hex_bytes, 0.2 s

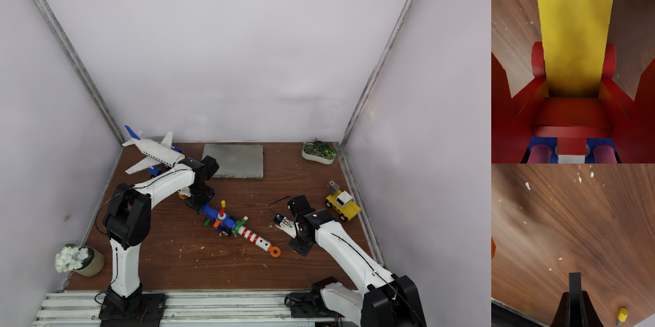R 200 819 303, 4 99 15, 61 -15 78, 10. L -167 835 453, -1 100 0, 53 1 85, 52. Camera 896, 0 78 63, 100 -1 0

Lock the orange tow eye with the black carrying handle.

9127847838419B6812FFF8008008008008008009A0
